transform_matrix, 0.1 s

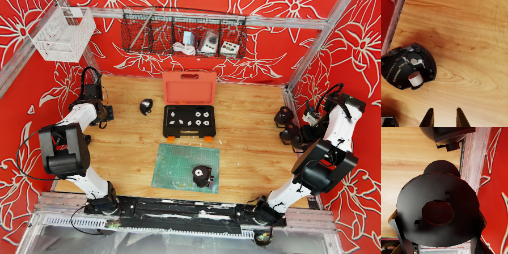R 256 -477 185, -1 -3 -100, 4 -100 3, 59. L 379 411 103, 43 22 -87, 29 -95 -10, 23. Camera -153 -9 897, 54 1 -84, 6 -100 2
right matrix: 0.999 0.038 -0.011 0.256 0.037 -0.999 -0.032 -0.477 -0.012 0.032 -0.999 0.185; gripper: 0.059
left matrix: 0.855 0.285 0.432 0.379 0.206 -0.953 0.220 0.411 0.475 -0.099 -0.874 0.103; gripper: 0.023

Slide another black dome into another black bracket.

right matrix: 0.999 0.039 -0.011 0.256 0.039 -0.999 -0.032 -0.477 -0.012 0.032 -0.999 0.185; gripper: 0.048
left matrix: 0.829 0.332 0.451 0.392 0.229 -0.936 0.268 0.425 0.511 -0.119 -0.851 0.102
